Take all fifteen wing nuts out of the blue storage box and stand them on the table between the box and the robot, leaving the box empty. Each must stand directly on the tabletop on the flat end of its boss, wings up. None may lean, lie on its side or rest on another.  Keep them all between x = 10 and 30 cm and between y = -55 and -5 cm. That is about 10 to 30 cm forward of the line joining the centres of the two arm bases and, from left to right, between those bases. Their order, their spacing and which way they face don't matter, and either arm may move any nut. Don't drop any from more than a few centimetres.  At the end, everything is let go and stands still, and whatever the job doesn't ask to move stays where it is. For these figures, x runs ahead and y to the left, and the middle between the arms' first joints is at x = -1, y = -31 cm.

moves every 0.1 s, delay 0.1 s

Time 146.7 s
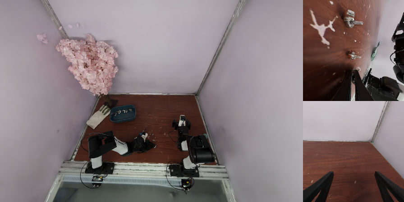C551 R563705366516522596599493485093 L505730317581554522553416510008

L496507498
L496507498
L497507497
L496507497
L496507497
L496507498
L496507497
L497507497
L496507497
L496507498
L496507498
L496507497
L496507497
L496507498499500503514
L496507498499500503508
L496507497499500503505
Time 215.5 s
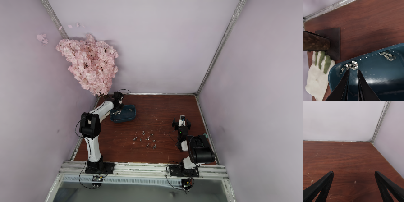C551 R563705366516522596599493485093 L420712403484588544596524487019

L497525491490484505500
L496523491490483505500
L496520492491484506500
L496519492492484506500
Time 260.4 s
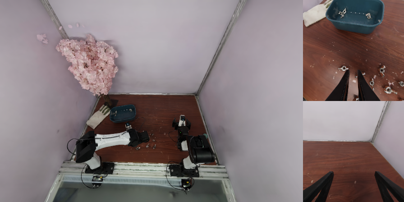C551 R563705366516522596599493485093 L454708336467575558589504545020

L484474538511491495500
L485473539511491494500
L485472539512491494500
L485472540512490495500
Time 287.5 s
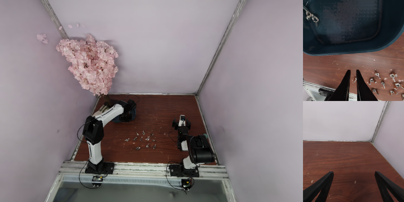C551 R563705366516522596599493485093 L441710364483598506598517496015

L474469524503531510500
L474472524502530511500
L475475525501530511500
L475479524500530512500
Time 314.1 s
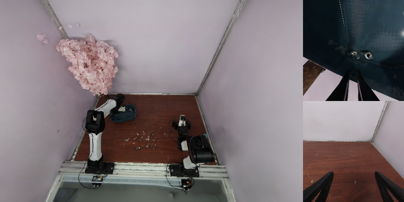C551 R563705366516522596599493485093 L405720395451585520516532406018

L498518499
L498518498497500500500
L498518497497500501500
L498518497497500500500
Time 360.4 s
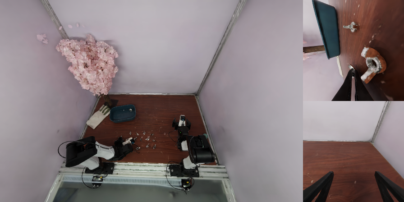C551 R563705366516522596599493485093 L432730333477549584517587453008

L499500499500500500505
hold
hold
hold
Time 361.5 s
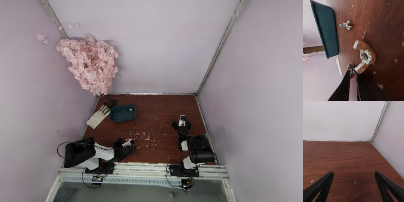C551 R563705366516522596599493485093 L433729329479551583515586451014

L503465491502497499500
L497461496502496500500
L493461507501493499500
L494463515500492497500
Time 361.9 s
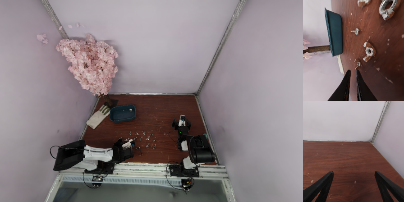C551 R563705366516522596599493485093 L435719326481552583520585451014

L497467524498491494500
L499471528497491492500
L504474530496492490500
L507475531496492489500
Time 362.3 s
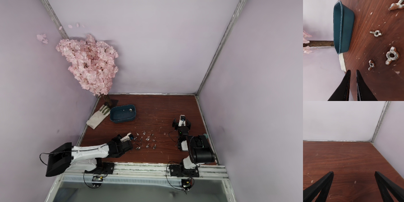C551 R563705366516522596599493485093 L433710334475556579534582453014

L508475533497492487500
L509475534497492486500
L508478535497492486500
L509480536497491486500
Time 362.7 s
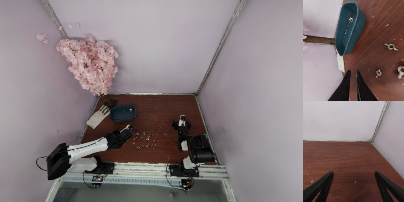C551 R563705366516522596599493485093 L434703343475562574551574456014

L508482537497491485500
L508483538498490484500
L507485538498488482500
L508486539499487481500
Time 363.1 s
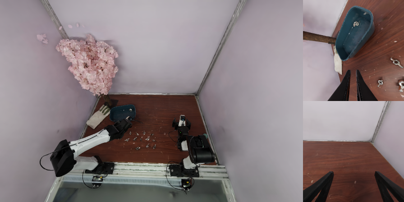C551 R563705366516522596599493485093 L435699354475568569565564460014

L508489541499487481500
L507491541500486481500
L506495542500486480500
L506497542501485480500
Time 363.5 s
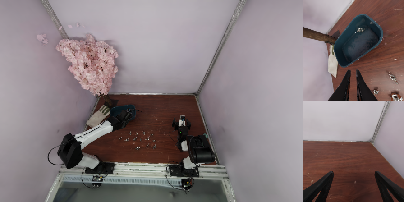C551 R563705366516522596599493485093 L437697365478574563581550469014

L506500543501485480500
L507502543501485480500
L506505543502485480500
L505507542502485481500
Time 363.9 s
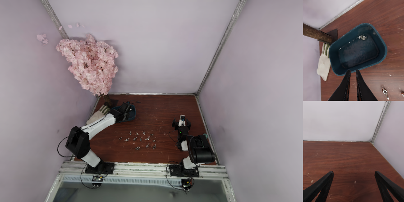C551 R563705366516522596599493485093 L438699377482579558592535482014

L505508543503485481500
L506509545504485481500
L506509545504485481500
L506510546505486481500
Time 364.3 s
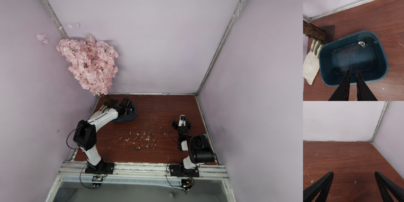C551 R563705366516522596599493485093 L439705386485583553598520496014

L505511546506486482500
L505511545506487483500
L504506536506490487500
L503506532506493490500
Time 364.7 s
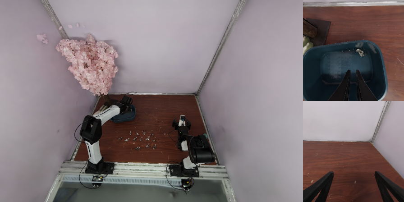C551 R563705366516522596599493485093 L440711395490585551599506509014

L502506528506495493500
L501507528506496494500
L500507527506496495500
L499505525506497496500
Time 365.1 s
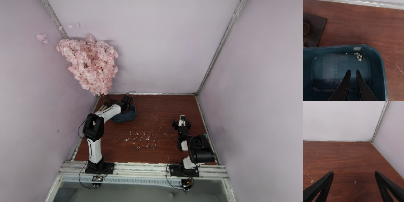C551 R563705366516522596599493485093 L441715398492586551599501513014

L499503524506498497500
L499502523506499497500
L499502522506499498500
L498503521506499498500
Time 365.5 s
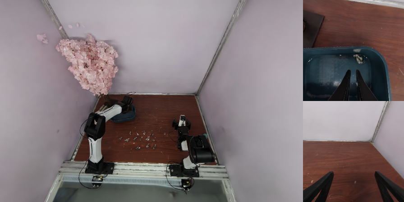C551 R563705366516522596599493485093 L441718400493586551599500514014

L498502521506499498500
L498501519505499498500
L497500517505499499500
L497499516505499499500
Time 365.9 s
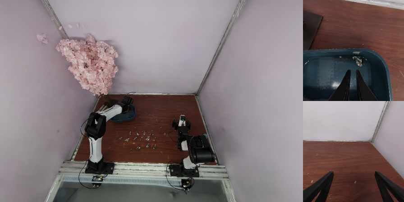C551 R563705366516522596599493485093 L441719401493585552599499514014

L497498516505499499500
L497498516504499499500
L497499515504499499500
L497499515504499499500
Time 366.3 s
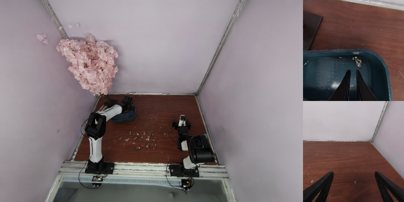C551 R563705366516522596599493485093 L441719401493585552599499514014

L497498515504499499500
L497498515504499499500
L497498515504499499500
L497498515504499499500
L497498515504499499500
L497498513504500499500
L499497509503500500500
L501497506
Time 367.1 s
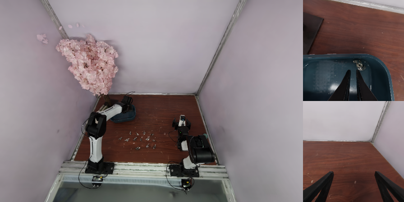C551 R563705366516522596599493485093 L440719404493584554599497516014

L502497504
L502498503
L502499502
hold
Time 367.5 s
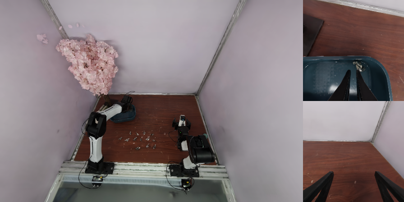C551 R563705366516522596599493485093 L440719405494584554599497516014

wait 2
L501499501
hold
L501503501502502501540
L502507502503502502540
L502511501504503502522
L500516499503503503500
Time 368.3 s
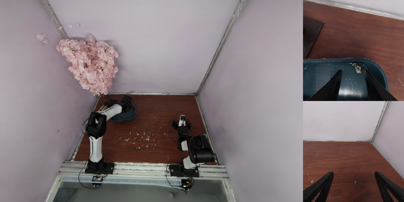C551 R563705366516522596599493485093 L441719406495582557599496515054

L499515497501502503500
L499512499501502503500
L499511500502501503500
L498511499501501503500
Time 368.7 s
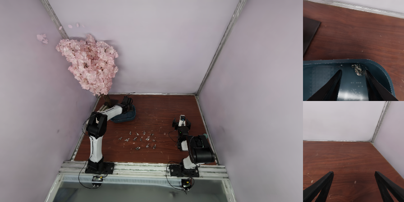C551 R563705366516522596599493485093 L441721407495581559599496514054

L498514498500501503500
L497515498500501503500
L498512497499501503500
L498510496499501503500
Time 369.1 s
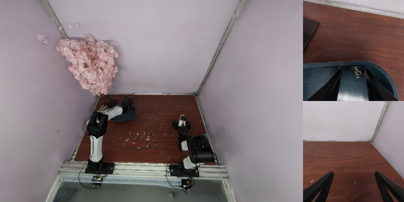C551 R563705366516522596599493485093 L441724407495580560599496513054

L498508496499501503500
L498506496499501503500
L498506496499501503500
L498506496499501503500
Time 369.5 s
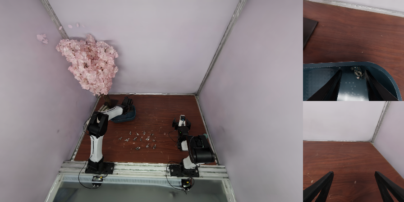C551 R563705366516522596599493485093 L441724407495580560599497513054

L498506496499500503500
L498506496
L498506496
L498505496
L498505496
L498505496
L498505496
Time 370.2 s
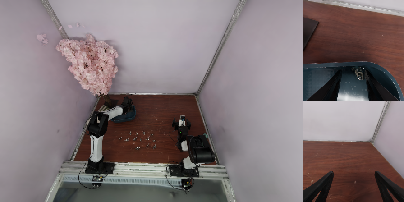C551 R563705366516522596599493485093 L441724407494580560599497513054

L498505496
L498505496
L498505496
L499503497
hold
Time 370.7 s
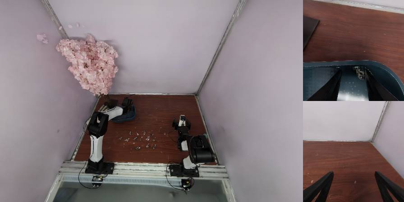C551 R563705366516522596599493485093 L440725406493580559599499514054

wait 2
L501501500
L501502500
L501503500
L501504500
L501506501
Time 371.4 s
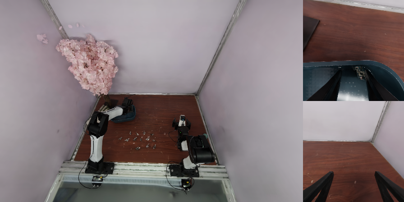C551 R563705366516522596599493485093 L440726407493580559599499514054

L501507501
L501508502
L501507502
L501505503
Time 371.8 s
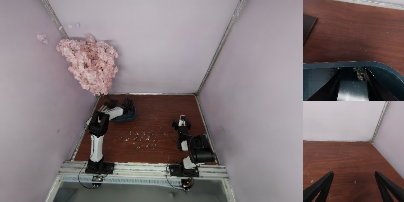C551 R563705366516522596599493485093 L440728407493581559599499514054

L500504503
L500503502
L500501502
hold
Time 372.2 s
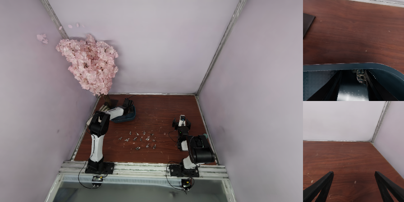C551 R563705366516522596599493485093 L440729407493581559599499513054

hold
L498500499
L496500496
L494500492
L493497490
L489495485
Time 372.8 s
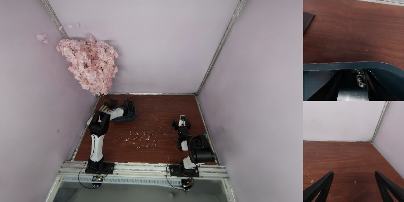C551 R563705366516522596599493485093 L440730407493579560599499513054

L486496481
L483495480
L483495480
L483495481
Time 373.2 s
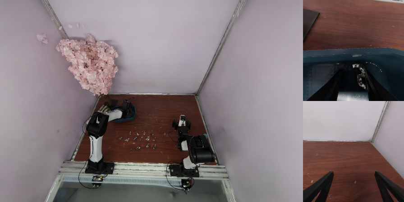C551 R563705366516522596599493485093 L436731402492579560599500513054

L484495481
L485495482
L486494483
L491488488
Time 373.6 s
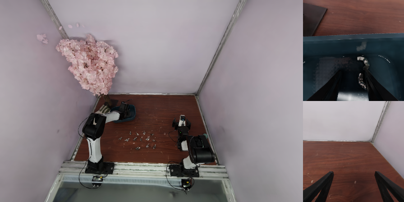C551 R563705366516522596599493485093 L432731397492579560599500513054

L495482492
L498473493498501497500
L498464492498500497500
L498460492497499496500
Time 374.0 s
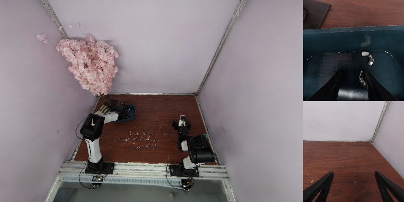C551 R563705366516522596599493485093 L430729394492582557599501513054

L499458493497498495500
L499467496498498495500
L499477496499498496500
L499484497499498496500
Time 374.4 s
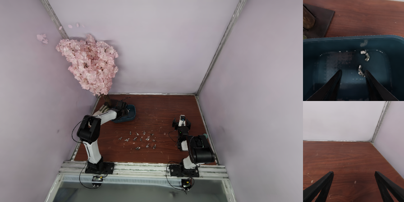C551 R563705366516522596599493485093 L430722393492583555599501513054

L500485498500498496500
L500484501502499496500
L501483502502499496500
L501482503503499496500
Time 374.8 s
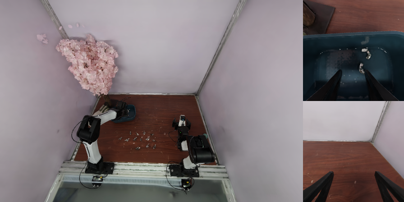C551 R563705366516522596599493485093 L429723392492584553599501514054

L501482503503499496500
L500482503503499496500
L501482503503499496500
L501482503503499496500
L500482503503499496500
L500482503503499496500
L500482503503499496500
L501482503503499496500
L501482503503499496500
L501484502502499497500
L501486502502499497500
L500487502502499497500
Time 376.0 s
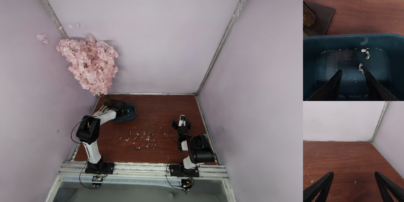C551 R563705366516522596599493485093 L429722392493584554599500514054

L501486503502499497500
L501486503502499497500
L501486503502499498500
L501486503502499498500
L500486503502498497500
L500486503503498497500
L504483503499494498464
L508480502495490499464
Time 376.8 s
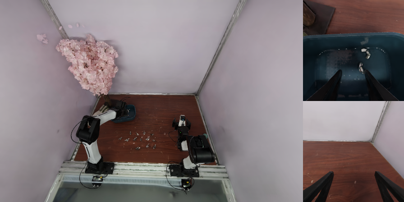C551 R563705366516522596599493485093 L429721392493585553599500515038

L512477502491485501481
L512485496486482503500
L512498486481480506500
L508503479479478508500
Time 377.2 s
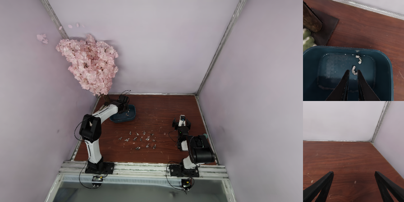C551 R563705366516522596599493485093 L435711398487587548596499528019

L505501477480477511500
L503498477481477513500
L497506477483481513500
L490514477485485512500
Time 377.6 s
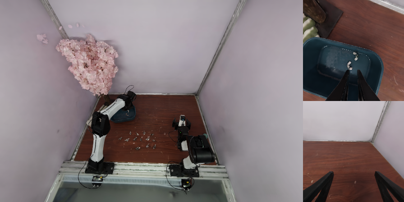C551 R563705366516522596599493485093 L441709399474590534589508545019

L485520476487488512500
L487514482490492509500
L490510488494494507500
L492507492496497505500
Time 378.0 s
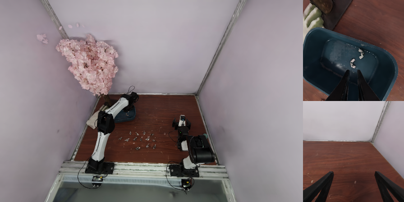C551 R563705366516522596599493485093 L438714395465591524584518551019

L492508494497498504500
L492511494497498504500
L492513494497498504500
L494511494497499504500
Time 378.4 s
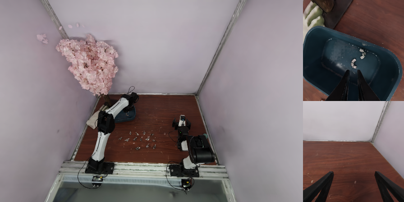C551 R563705366516522596599493485093 L438716394465591523583519552019

L495508495498499504500
L495506495498499504500
L494506494497499504500
L495505494497499504500
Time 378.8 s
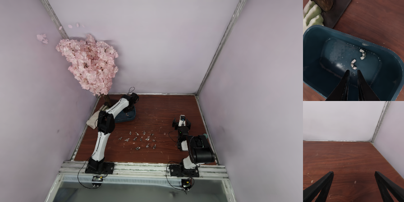C551 R563705366516522596599493485093 L438716395464590524583519552019

L495505493497499504500
L495505493497499504500
L495505493497499504500
L495505493497499504500
L494505493497499504500
L495505494497499503500
L496505495497499502500
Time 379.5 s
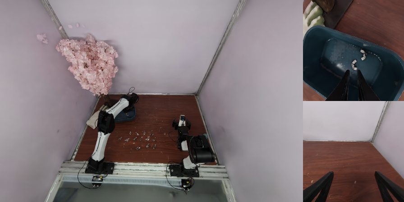C551 R563705366516522596599493485093 L437717395463590523583521552019

L497504496498499502500
L498504496498499502500
L498504496498499502500
L498504496497499501500
L497504496497499501500
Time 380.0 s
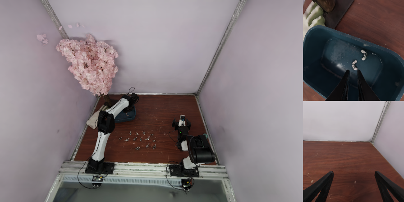C551 R563705366516522596599493485093 L437716395463590524583521553019

L498504496497500501500
L499503496
L499503496
L499503496
L499503496
L499503496
L499503496
L499503496
L499503497
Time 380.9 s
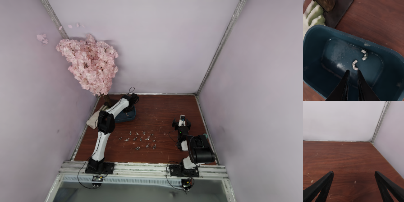C551 R563705366516522596599493485093 L437717394462590523582521552019

L499502497
L500502498
L500502498
L500502499
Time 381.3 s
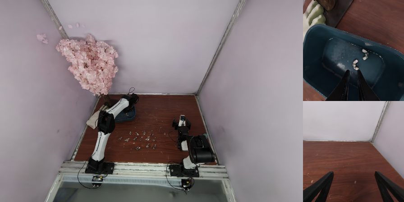C551 R563705366516522596599493485093 L436717394462590522582522552019

L500502499
L500502499
L499506498
L498511498
L498514498500501500500
L499511501
L500505504503502499500
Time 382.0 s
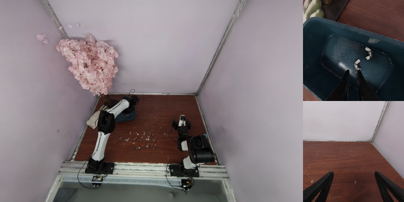C551 R563705366516522596599493485093 L435723391460590519582526551019

L500500506504501499500
L500499506504502499500
L500496506504501499500
L499496506503501499500
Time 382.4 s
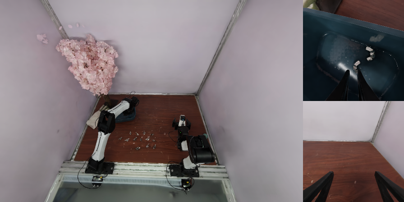C551 R563705366516522596599493485093 L435726391461590519582526551019

L499495507504501499500
L499495506503501499500
L498495505503501499500
L498493505503501499500
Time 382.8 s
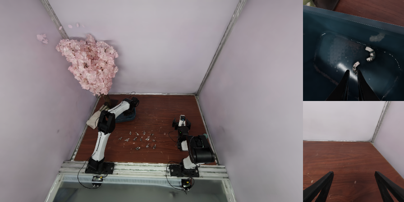C551 R563705366516522596599493485093 L436727391461590520583525551019

L498493505
L498491505
L498490505503500499500
L498490505
